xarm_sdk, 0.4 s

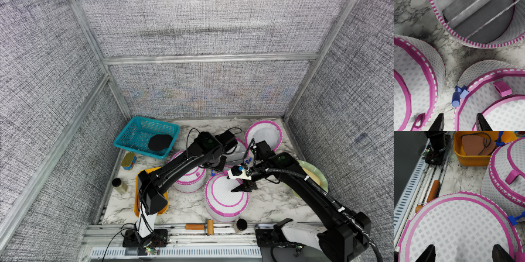R 174 -87 218, -14 78 -60, 98 18 0, 52. L 261 -13 218, 23 -9 -97, -37 -93 0, 30. Camera -104 47 903, 64 2 -77, 0 -100 -2
right.set_servo_cartesian([173.6, -86.7, 217.6, 179.8, -52.8, 100.3])
right.set_gripper_position(487)
left.set_servo_cartesian([261.2, -13.0, 218.2, 179.9, -14.5, -21.7])
left.set_gripper_position(282)

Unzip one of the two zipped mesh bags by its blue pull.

right.set_servo_cartesian([170.2, -84.2, 210.4, 180.3, -54.5, 102.2])
right.set_gripper_position(484)
left.set_servo_cartesian([258.1, -10.2, 211.1, 180.4, -11.3, -24.4])
left.set_gripper_position(285)
